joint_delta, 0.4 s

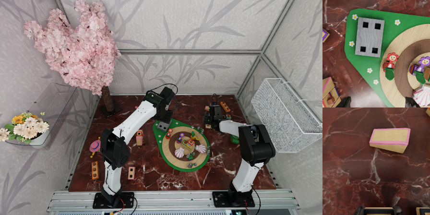R joints 8 108 60 3 13 12, 477 -270 52, 71 -12 -69, -16 -99 0, 31. L joints -37 112 113 -71 -4 -15, 368 48 191, 31 -15 -94, -35 -94 3, 55. Camera -128 68 882, 64 -1 -77, -1 -100 0

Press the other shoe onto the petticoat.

R502504495508503501469 L500500500500500500501
